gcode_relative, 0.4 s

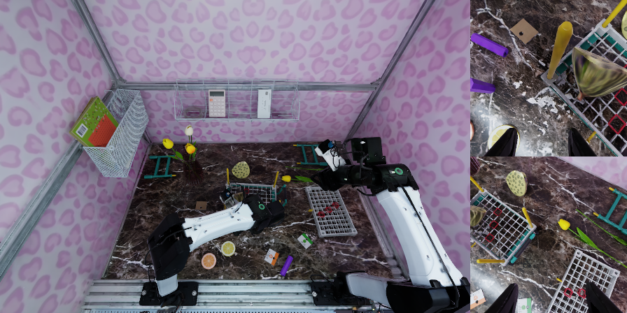R 317 -230 300, 55 33 -77, 52 -85 1, 61. L 233 73 145, 47 37 -80, 64 -76 2, 46. Camera -81 59 886, 63 1 -77, 0 -100 -1

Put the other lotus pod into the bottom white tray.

T1 G91 G1 X24.9 Y47.4 Z-7.3 A-1.3 B1.1 C3.3 S89.5
T2 G91 G1 X-28.5 Y32.2 Z-17.5 A0.9 B-0.8 C-4.1 S45.0
